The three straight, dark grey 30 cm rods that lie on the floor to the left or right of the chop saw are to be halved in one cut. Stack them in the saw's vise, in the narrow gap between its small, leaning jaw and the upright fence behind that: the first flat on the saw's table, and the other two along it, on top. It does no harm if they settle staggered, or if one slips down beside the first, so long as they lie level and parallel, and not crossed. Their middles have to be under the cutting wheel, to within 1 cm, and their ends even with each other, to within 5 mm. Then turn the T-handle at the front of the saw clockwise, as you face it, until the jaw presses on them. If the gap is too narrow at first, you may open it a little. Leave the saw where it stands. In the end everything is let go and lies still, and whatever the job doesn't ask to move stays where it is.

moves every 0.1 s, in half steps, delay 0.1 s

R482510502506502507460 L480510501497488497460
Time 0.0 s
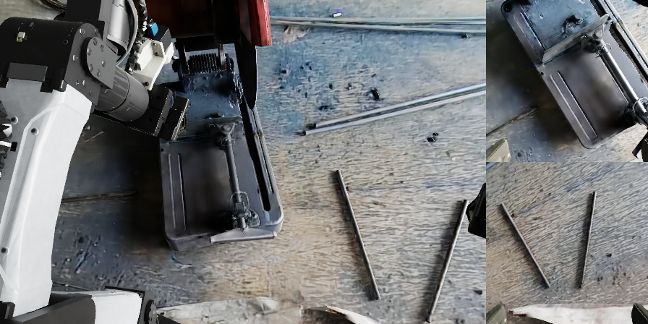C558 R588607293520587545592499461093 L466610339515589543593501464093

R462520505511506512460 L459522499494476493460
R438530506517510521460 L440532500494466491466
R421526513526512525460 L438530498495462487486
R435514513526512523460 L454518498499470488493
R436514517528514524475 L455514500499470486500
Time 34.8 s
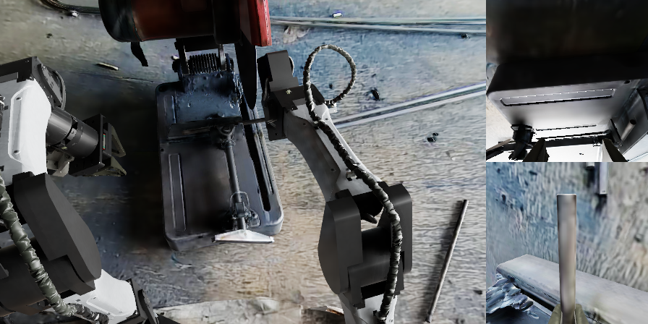C558 R522657378507581558516556419010 L443643337536592514484492598040

R499442494507494504490
R497452495505496505491
R495466495503496505490
R495474495503500505490
R495474497503500505490
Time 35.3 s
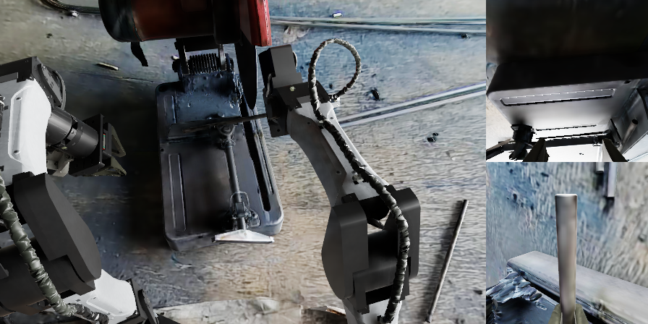C558 R522653377506580560519558421010 L443643337536592514484492598040

R497476497
R500488498
R497510507
R498532519
R499538521
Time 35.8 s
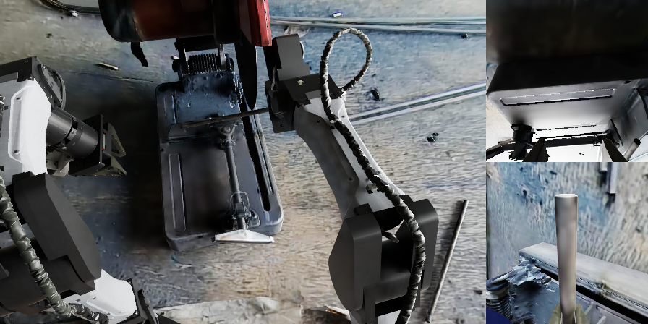C558 R522644374503579561519559422010 L443643337536592514484492598040

R499536521
R501532520
R500518516
R501500512
R503496505
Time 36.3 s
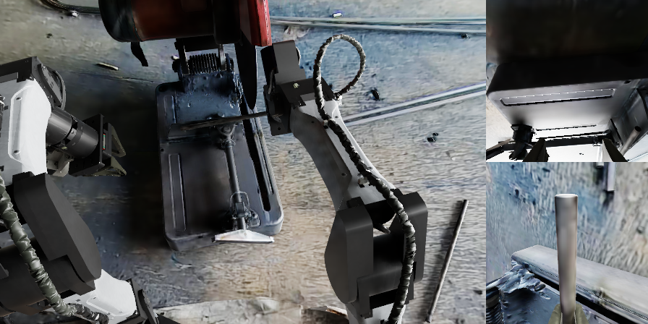C558 R522650376503580560517558421010 L443643337536592514484492598040

R505496503
R502496501
R502496501
R502496501
R503496503
R502496501
R502496501
R502496501
R502496501
R502496501
R502496501
R501502506500498500490
R500506510500496502490
R497510515499494504490
R496516517497492507490
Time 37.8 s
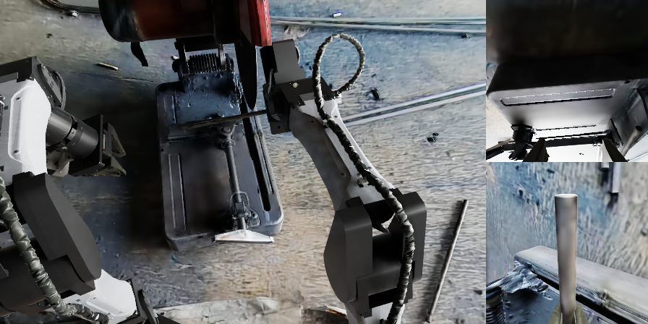C558 R522649377504579561519559422010 L443643337536592514484492598040

R496524517496492509490
R497530515495492512491
R496536509494496510491
R497540507492498508491
R497536505494500508491
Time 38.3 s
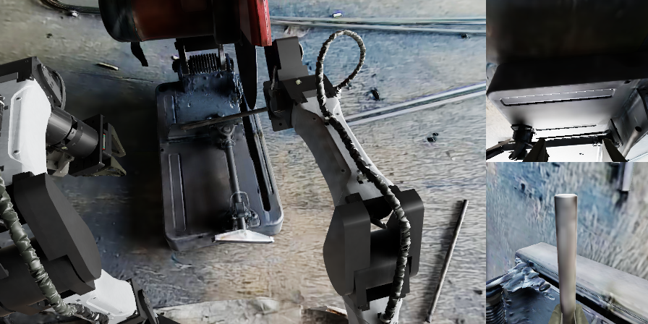C558 R521650379499579561522559423010 L443643337536592514484492598040

R497542505493500506491
R499546502493500506491
R499548502491500504491
R499554502491500504491
R499560502489500505491
R498558500489500505491
